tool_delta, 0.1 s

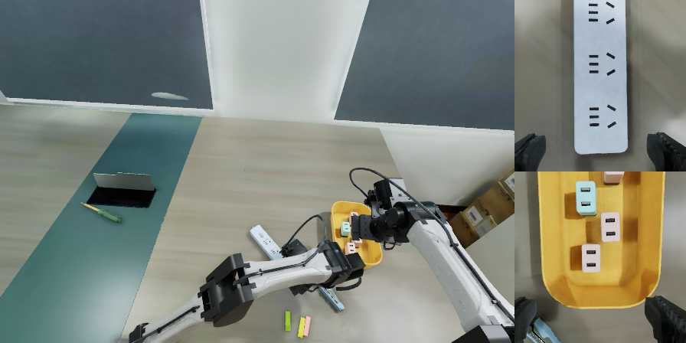R 346 657 376, 4 94 35, 99 0 -12, 69. L 142 769 307, -24 88 41, 80 -6 60, 62. Camera 838, 2 73 69, 100 -3 0

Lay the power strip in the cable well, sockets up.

R500500500500500500501 L501502517500500500501
